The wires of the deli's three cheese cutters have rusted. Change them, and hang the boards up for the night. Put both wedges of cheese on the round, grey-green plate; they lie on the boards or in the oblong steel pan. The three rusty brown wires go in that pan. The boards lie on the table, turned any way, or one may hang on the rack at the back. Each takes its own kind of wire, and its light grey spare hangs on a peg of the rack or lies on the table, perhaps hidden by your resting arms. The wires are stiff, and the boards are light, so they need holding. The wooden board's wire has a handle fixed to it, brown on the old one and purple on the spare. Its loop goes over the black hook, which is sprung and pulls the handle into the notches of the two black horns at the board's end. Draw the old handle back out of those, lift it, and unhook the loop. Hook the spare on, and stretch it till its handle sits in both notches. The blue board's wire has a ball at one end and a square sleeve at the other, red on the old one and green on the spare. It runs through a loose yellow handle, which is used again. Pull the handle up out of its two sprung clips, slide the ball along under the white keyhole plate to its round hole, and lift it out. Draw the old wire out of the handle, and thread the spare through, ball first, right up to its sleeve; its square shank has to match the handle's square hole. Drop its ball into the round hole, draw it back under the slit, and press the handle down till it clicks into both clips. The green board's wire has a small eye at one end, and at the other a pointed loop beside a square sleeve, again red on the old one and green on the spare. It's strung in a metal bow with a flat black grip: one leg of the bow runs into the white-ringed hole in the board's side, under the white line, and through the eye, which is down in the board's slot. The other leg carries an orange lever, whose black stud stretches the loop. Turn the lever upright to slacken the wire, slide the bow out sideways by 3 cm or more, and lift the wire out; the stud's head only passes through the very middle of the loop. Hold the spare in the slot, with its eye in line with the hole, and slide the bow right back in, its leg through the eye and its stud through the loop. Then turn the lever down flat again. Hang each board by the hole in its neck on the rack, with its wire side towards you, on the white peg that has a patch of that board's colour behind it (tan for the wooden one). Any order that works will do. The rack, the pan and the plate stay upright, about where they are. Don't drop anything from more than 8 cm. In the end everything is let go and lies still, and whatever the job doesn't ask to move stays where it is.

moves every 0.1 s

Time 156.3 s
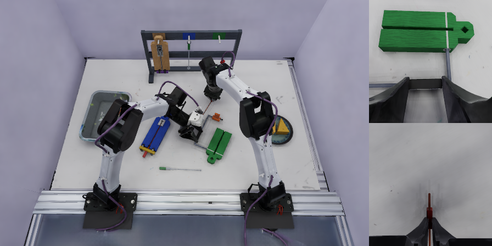C563 R533738402519592535586502449007 L515734352579546460456497410047

R500508497
R499502499
hold
R500497501
R500497501
R500498501
R500498501
R500498501
R500498501
R500498501
R500498501
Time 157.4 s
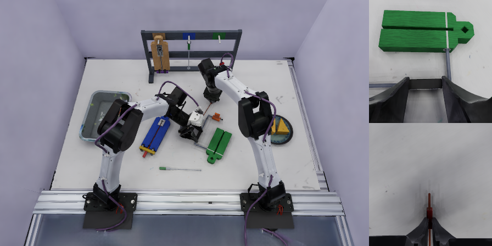C563 R533741401520592534586500449007 L515734352579546460456498410047

R500498501500500501523 L500500499500500500515
R500498501500500501523 L500500499500500500515
R500498501500500501521 L500500499500500500514
R500498501 L499500498
R500498501 L499500497
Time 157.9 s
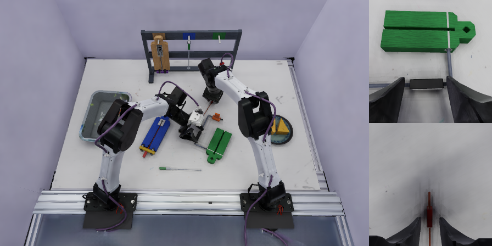C563 R533741401520592534586500449029 L515734353580546461456499410061

R500498501 L499500497
R499498500 L499500497
R499479499 L489483503
R499460498501499501500 L480467509499498500500
R499449487507496503500 L479458517500490498500
R500446474512492506500 L482454528503483495500
R501449461516489508500 L489461530504478494500
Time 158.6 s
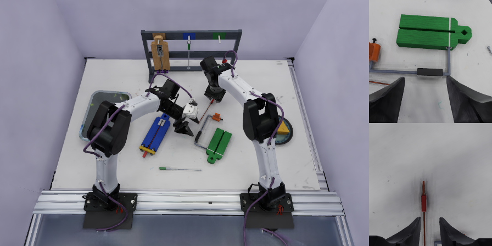C563 R535731396518591537587503450029 L510722357584545469465502406061

R495450464522486510500 L495472530502475494500
R488464484520488510500 L500488525501481496500
R486472486520487510500 L501489530501479495500
R487476485520486510500 L500485534503477494500
R490486483514488507500 L499487529503481495500
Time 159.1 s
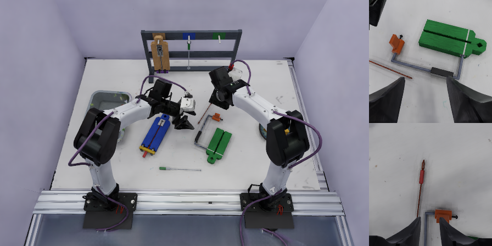C563 R535720384506582556591519463029 L509717363590541490488503401061

R489474480517487509500 L499479533505479494500
R486465483521486511500 L500476537506477493500
R490477483516488508500 L498483530504480495500
R490473479517487508500 L497482532504478495500
R488469480520486509500 L497479535505476494500
